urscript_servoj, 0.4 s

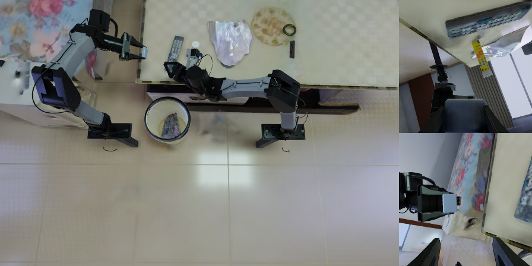R joints 72 115 78 24 23 69, 237 110 617, 63 74 -22, 21 -43 -88, 61. L joints -10 91 72 -51 58 -92, 300 230 621, 3 -86 -50, 94 -15 31, 43. Camera -222 -12 1409, 21 0 -98, 1 -100 0
servoj([1.2651, 2.0110, 1.3559, 0.4208, 0.3932, 1.2071]) # right
rq_move(85) # right
servoj([-0.1832, 1.5804, 1.2532, -0.8858, 1.0048, -1.6117]) # left
rq_move(136) # left

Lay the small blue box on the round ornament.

servoj([1.2381, 2.0152, 1.4140, 0.4260, 0.3385, 1.2177]) # right
rq_move(84) # right
servoj([-0.2227, 1.5932, 1.2069, -0.7827, 1.1597, -1.6933]) # left
rq_move(255) # left
